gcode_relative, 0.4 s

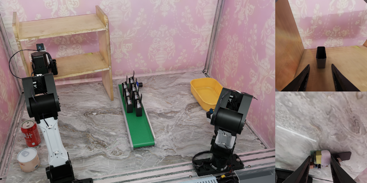R 121 -389 18, 14 1 -99, 42 -91 5, 50. L 530 374 266, 98 6 -18, 6 -100 0, 56. Camera -587 152 852, 80 -16 -58, -20 -98 0

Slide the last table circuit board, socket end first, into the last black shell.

T1 G91 G1 X0.7 Y-0.5 Z0.1 A-0.2 B-0.1 C0.2 S42.9
T2 G91 G1 X13.2 Y0.7 Z-1.0 A0.0 B0.0 C0.0 S55.8
